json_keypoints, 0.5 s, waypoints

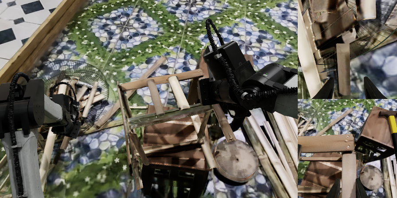R 347 -128 457, 64 8 -76, 14 -99 1, 24. L 440 381 94, 31 16 -94, -21 -95 -22, 48. Camera -48 61 961, 59 -3 -80, -6 -100 0
{"right": {"points": [270.6, -137.7, 549.3, 344.1, -106.0, 457.3, 350.3, -149.5, 457.7]}, "left": {"points": [403.5, 362.8, 206.6, 433.4, 349.0, 86.3, 447.4, 413.7, 101.6]}}

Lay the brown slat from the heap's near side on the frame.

{"right": {"points": [270.4, -137.5, 549.0, 344.6, -107.4, 457.3, 350.4, -147.5, 457.8]}, "left": {"points": [412.0, 368.8, 207.8, 448.4, 358.1, 88.9, 461.2, 422.9, 106.7]}}
